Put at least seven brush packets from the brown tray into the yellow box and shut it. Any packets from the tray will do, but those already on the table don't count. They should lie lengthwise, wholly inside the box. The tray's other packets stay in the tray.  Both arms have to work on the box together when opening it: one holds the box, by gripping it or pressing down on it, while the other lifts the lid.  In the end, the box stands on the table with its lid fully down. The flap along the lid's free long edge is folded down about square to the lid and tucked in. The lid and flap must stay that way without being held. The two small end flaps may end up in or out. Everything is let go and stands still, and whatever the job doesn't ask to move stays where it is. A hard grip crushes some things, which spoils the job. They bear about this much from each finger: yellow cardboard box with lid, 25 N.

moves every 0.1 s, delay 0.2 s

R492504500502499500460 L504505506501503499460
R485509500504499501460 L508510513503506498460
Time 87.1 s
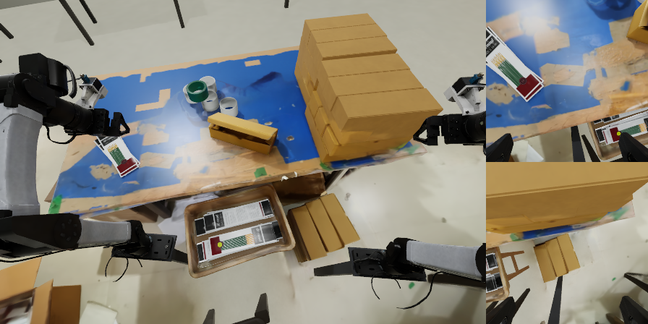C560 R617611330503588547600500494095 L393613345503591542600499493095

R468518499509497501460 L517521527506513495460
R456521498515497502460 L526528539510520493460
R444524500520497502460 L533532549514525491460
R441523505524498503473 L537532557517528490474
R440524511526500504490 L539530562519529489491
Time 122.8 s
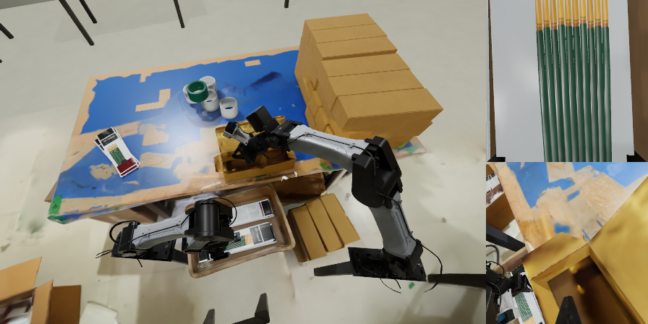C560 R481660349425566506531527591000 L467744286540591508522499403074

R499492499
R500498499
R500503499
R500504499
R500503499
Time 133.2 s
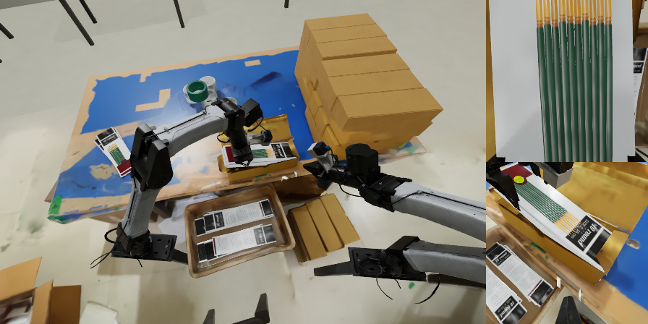C560 R544655335433549555564502577000 L490667355512599500521498402074

hold
L500500500500500500514
L500500500500500500512
L500499500500500500511
L498502499
L498503498
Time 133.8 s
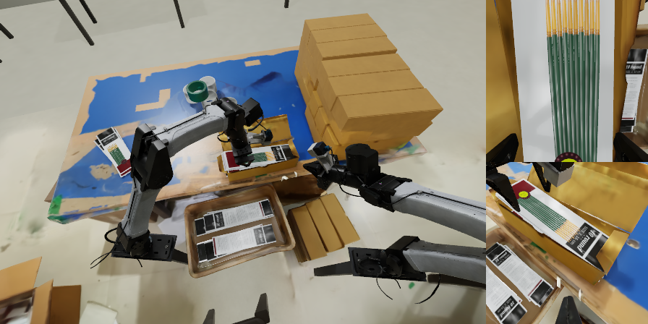C560 R544655335433549555564502577000 L490666355513599501521499402086

L497503498
L498503498
L498503498
L498503498
L498503498
L495497497
L492491497
L486484495500499497500
L481476495501499493500
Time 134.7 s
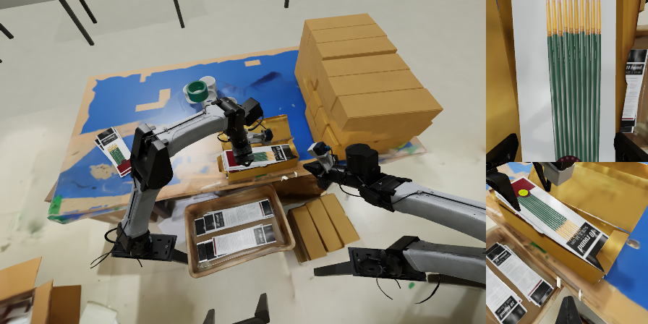C560 R544655335433549555564502577000 L490666355513599501521498402086

L476469494503499484500
L478462500507499476500
L482464503508499474500
L492468506509500475500
L504477508507502481500
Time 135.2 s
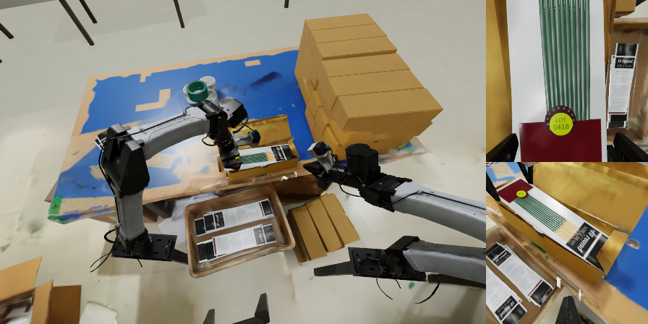C560 R544655335433549555564502577000 L479662350521598500524495403086

L508484507505503487500
L510488506504503492500
L506490504504503494500
L504491503503502495500
L503491503503502496500
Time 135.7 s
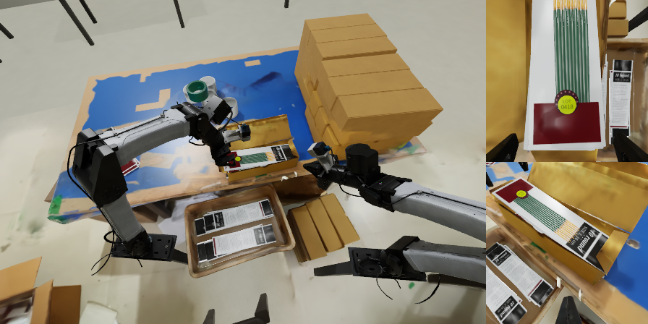C560 R544655335433549555564502577000 L478658351536593505524496403086

L502490503503501497500
L501491503502501497500
L500494502
L500497501
hold
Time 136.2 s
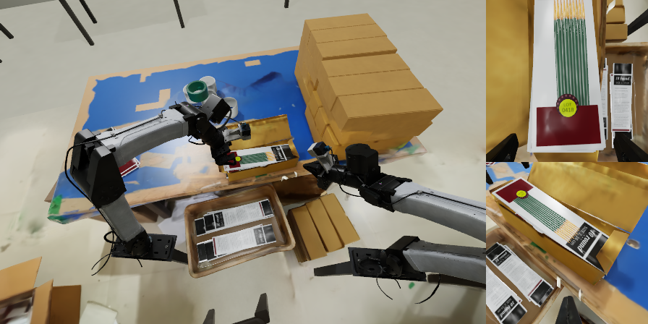C560 R543655335433549555564502577000 L479656351539592506523497403086

hold
hold
R491503502503505502500 L491502498501500495460
R483507505506511504500 L483504496503500489460
R473514509509519507500 L472505493505500481464
R471521513510526509500 L470501496507500474484
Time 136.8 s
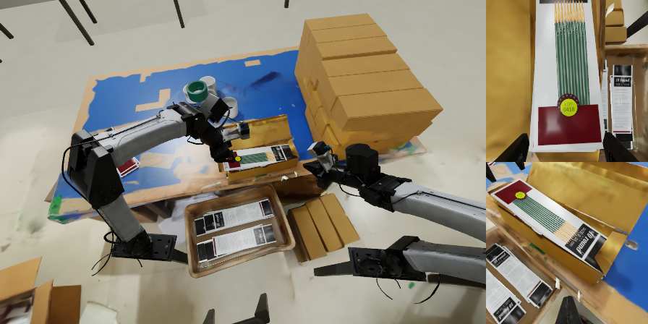C560 R542654335433548557565501576000 L477656351541591506522497403057

R472518519513532512500 L473498498509501469492
R474508525516536515500 L476496500511502466500
R478499528518536517500 L484499501511504470500
R480491531518535518500 L490501501511505474500
R486482535516528517500 L499507503509506481500
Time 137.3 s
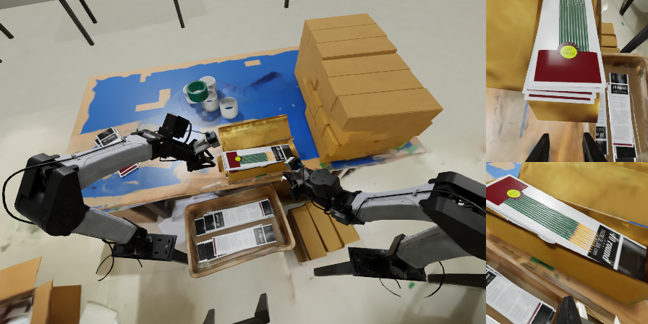C560 R526668334445540573579496562000 L460661346564575513527493404031

R494482534512522514500 L501514502508505487500
R499486531507515510500 L504518504506504492500
R501494530504510506500 L503524503503503495500
R503504522501507503500 L506521504502502497500
R504511514500505501500 L508514504
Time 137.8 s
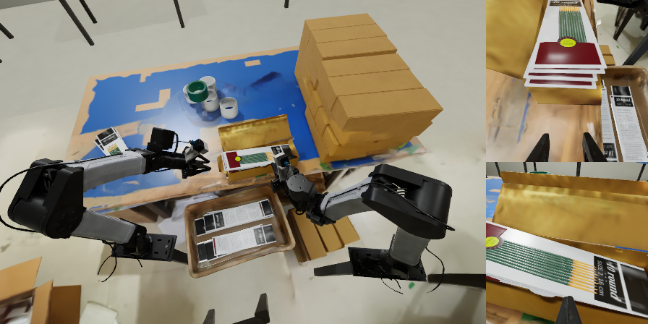C560 R517664345459521589591499542000 L457667345577561516523496403031

R504519504499503500500 L512508505
R504522500 L515507505
R504517500 L518508503
R505512500 L518508504
R505513500 L512507506498498501500
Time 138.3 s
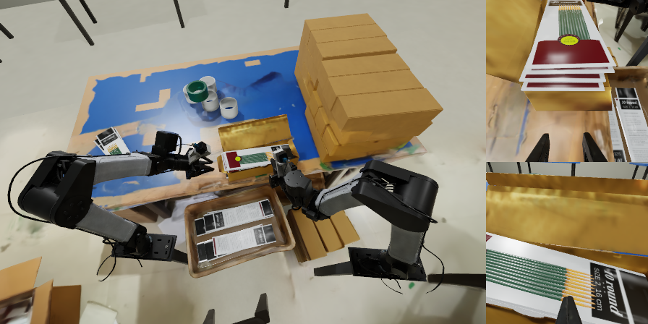C560 R517666349462519590592500539000 L460670347579558517521499402031

R505513500498503499500 L507505508498497501500
R505512500498503499500 L503500509499497501500
R505513500498503499500 L503496509
R505512499498502499500 L503493508
R505512499498502498500 L503491506
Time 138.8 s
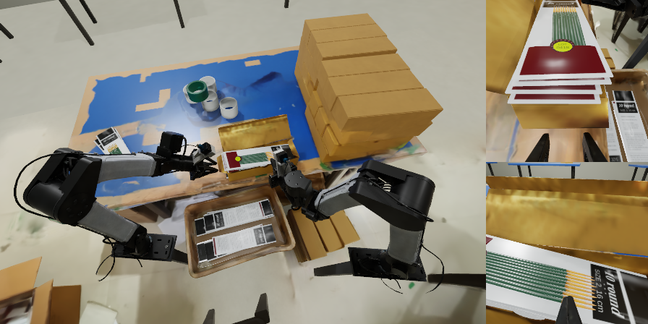C560 R517666349462518591592501539000 L463670346580558516521498402031

R505512499498501497500 L504490505
R505512499497501497500 L505489504
R504512499497501496500 L508489505
R504512499497501496500 L510490505
R504512498497500496500 L512491506
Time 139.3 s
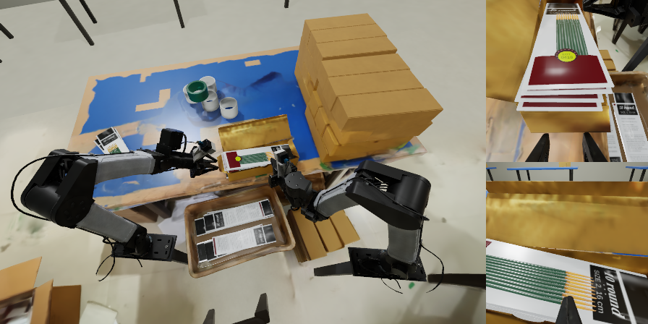C560 R517666349463516591593503537000 L464667347580558516521498402031

R504511499497500496500 L512492507
R504510499498500496500 L513495507
R504510499498500496500 L513497508
R504510499498500496500 L514501508
R504510499498500496500 L514504509
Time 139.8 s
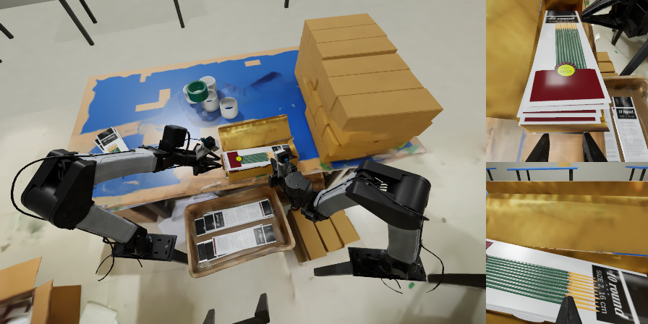C560 R517666349463516591593504537000 L468665348580558516521498402031

R504510499498500496500 L511506508
R504510499498500496500 L507505508
R504511498497500496500 L505503508
R504511498497500496500 L504503508
R504511499498500496500 L504503508
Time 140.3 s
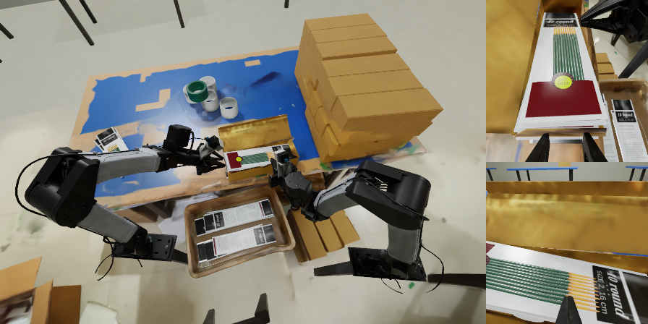C560 R517666349463516591593504537000 L470665348580559515521497402031

R504510499498500496500 L504503508
R504510499498500496500 L504503507
R504510499498500496500 L502502504
R504510499498500496500 L501501502
R504511499498500496500
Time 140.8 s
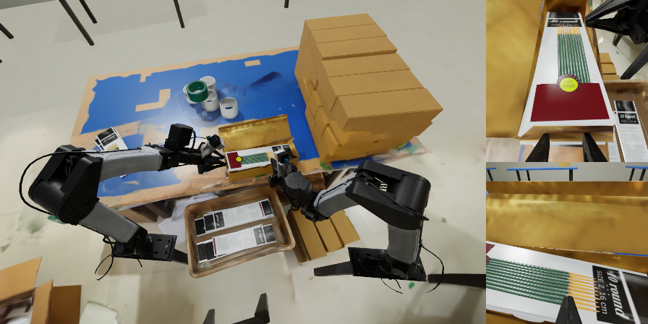C560 R517666349463516591593504537000 L471665350579559516522497403031

R504511499497500496500
R504511498497500496500
R504511498497500496500
R504510499498500496500 L495499498500501498500
R504510499498500496500 L490497497501501495500
R504510499498500496500 L489498496502501492500
R504510499498500496500 L488500493502501489500
R504510499498500496500 L492499492503502486500
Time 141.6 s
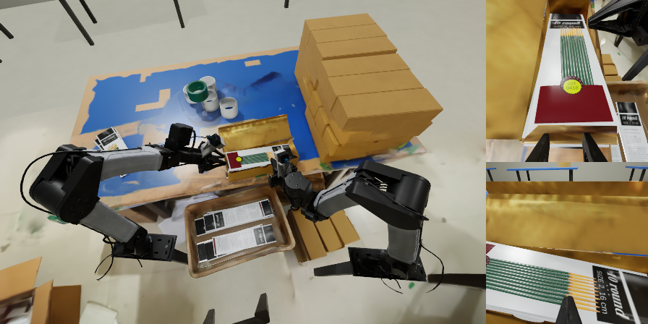C560 R517666349463516591593504537000 L471665351580558518523498403031

R504510498498500496500 L496496493504502484500
R504511498497500496500 L499496495504502482500
R504511498497500496500 L499498496504502481500
R504511499497500496500 L498499496504502480500
R504510499498500496500 L498496496505502480500
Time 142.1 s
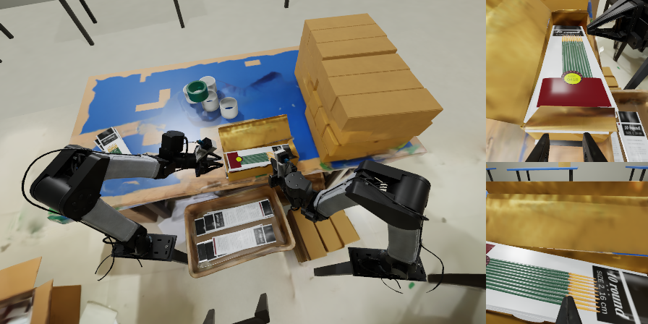C560 R517666349463516591593504537000 L468667350587545520524498403031

R504510499498500496500 L499491496506503484500
R504510498498500496500 L500487497506503489500
R504510499498500496500 L500486497505502493500
R504510499498500496500 L498492495502502496500
R504510498498500496500 L497498494
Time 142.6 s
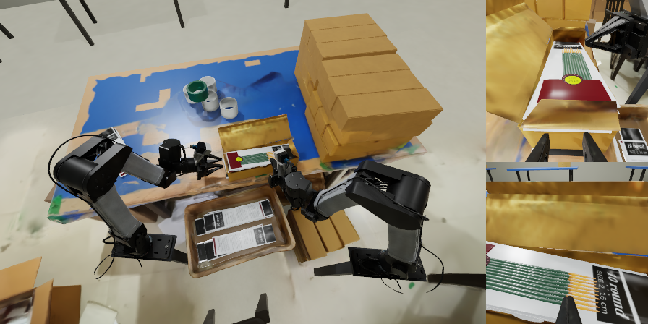C560 R517666349463516591593504537000 L468669350593530521523496403031

R504511498497500496500 L496501493
R504511498497500496500 L496502494
R504511498497500496500 L497502496
R504510499498500496500 L499500498
R504510499498500496500
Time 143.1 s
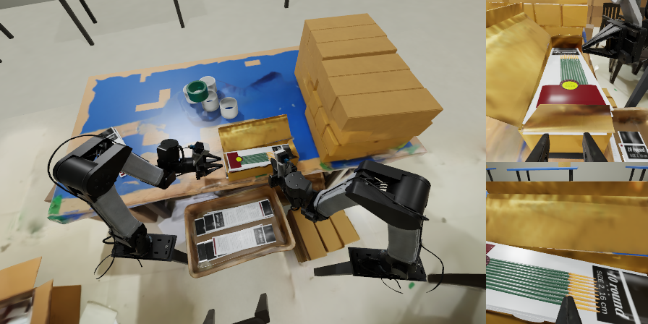C560 R517666349463516591593504537000 L468667349594526520521497402031

R504510499498500496500
R504510499498500496500
R504510499498500496500 L502499501
R504510498498500496500 L505499501
R504511499497500496500 L507499502
R504511499497500496500 L507499503
R504511499498500496500 L508499504
R504510499498500496500 L508499505
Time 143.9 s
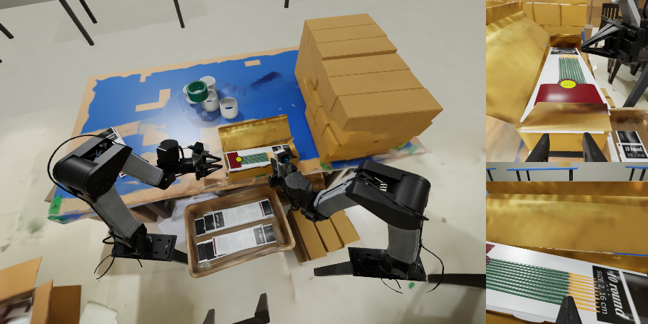C560 R517666349463516591593504537000 L468667349595526519521496402031

R504510499498500496500 L508499507
R504510498497500496500 L507499508
R504510498497500496500 L508498508
R504510499498500496500 L508499508
R504510499498500496500 L507499508
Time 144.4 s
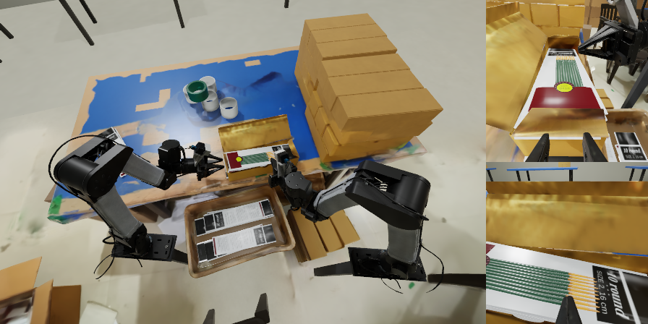C560 R517666349463516591593504537000 L470667348595526519520496402031

R504510499498500496500 L506500508
R504510499498500496500 L505500508
R504510498498500496500 L504501507
R504510498497500496500 L504501507
R504511498497500496500 L504501507
R504510499498500496500 L503500506
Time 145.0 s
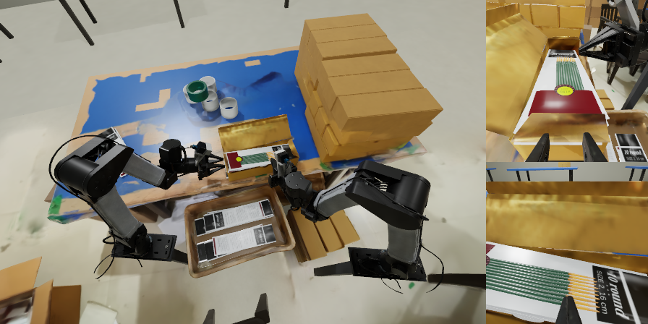C560 R517666349463516591593504537000 L471666348595526519521496402031

R504510499498500496500 L502500504
R504510499498500496500 L501500502
R504510499498500496500
R504510498498500496500
R504510498497500496500
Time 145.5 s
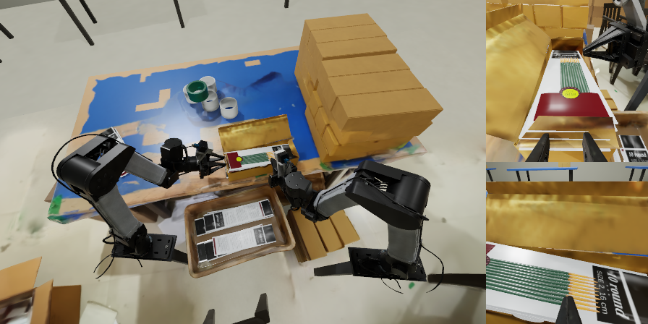C560 R517666349463516591593504537000 L471666350594526520522497402031

R504510499497500496500 L498501499
R504510498498500496500 L495501499
R504510499498500496500 L493501498
R504509499498500496500 L490501497
R503509498498500496500 L491503496
R503509499498500496500 L491505495
R504509499498500496500 L493505493
R503509499498500496500 L495504492
R504509499498500496500 L497504492
R504509499498500496500 L498504493
R504509499498500496500 L501503494
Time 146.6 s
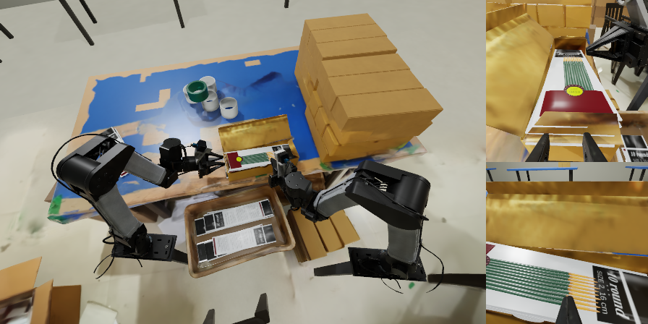C560 R517666349463516591593504537000 L470666351594526522523498403031

R504509499498500496500 L502502496
R503509498498500496500 L503501497
R503509499498500496500 L504501498
R504509499498500496500 L505500499
R503509499498500496500 L506500499
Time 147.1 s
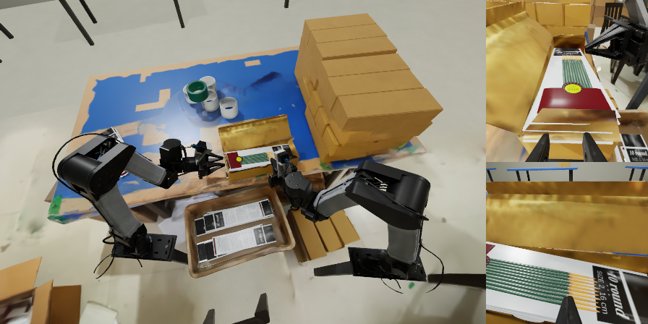C560 R517666349463516591593504537000 L470667350594526521523497403031

R503509499498500496500 L505499501
R503509498498500496500 L504499501
R503509498498500496500 L504499501
R503509498498500496500 L504499501
R503510499498500496500 L504499501
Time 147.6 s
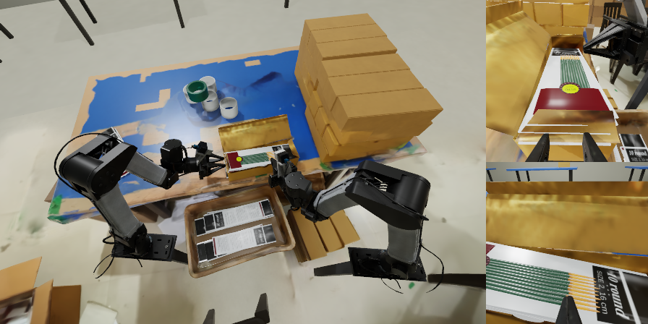C560 R517666349463516592593504537000 L471668350594526520522497402031

R503509498498500496500 L504499501
R503510498498500496500 L504499501
R502509498498499496500 L503499500
R502509498498499496500 L502499500
R502509498498499497500 L502499500
R502509498498499497500 L502499499
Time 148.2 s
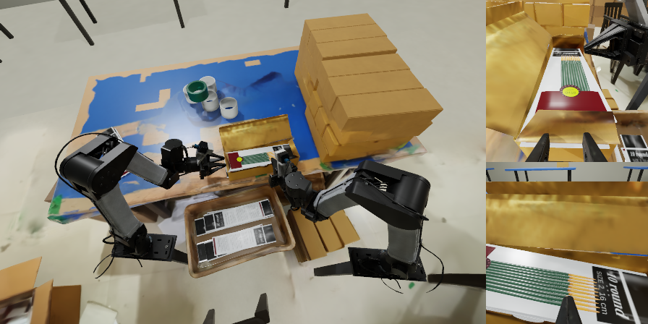C560 R517666349464515592593504536000 L471667350594526521522498403031

R501509498498499497500
R501509498498499497500
R501509498498498497500
R501509498497498497500 L497498498499502503500
R501509497497498497500 L494497496499503506500
R500510497497498497500 L495494496497503512500
R500509497497498497500 L496491496497503517500
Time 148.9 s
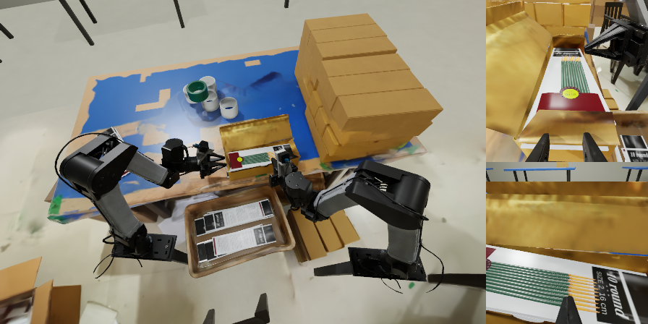C560 R518666350464515592593503536000 L472667351594527521522497403031

R500509497497498497500 L497489496496502523500
R500509497497498497500 L496494496494500528500
R500509497498498497500 L493505494492498527500
R500509497498498497500 L491514493491497524500
R500509497498498497500 L491521493491497520500
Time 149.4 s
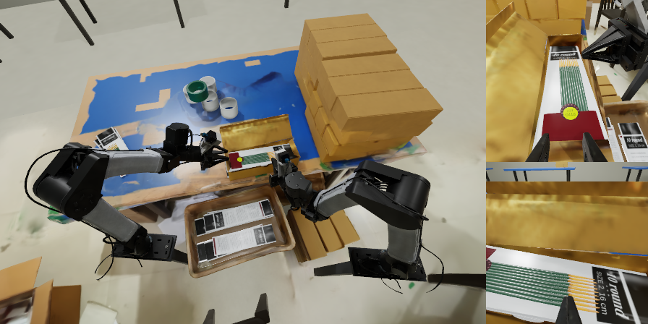C560 R518666350464515592593503535000 L476658352588544516518501402031

R500509497497498497500 L495518496494497516500
R500509497497498497500 L499516500497498511500
R500509497497498497500 L500519502498498508500
R500509497498498497500 L499516503497497509500
R500509497498498497500 L500508504498497510500
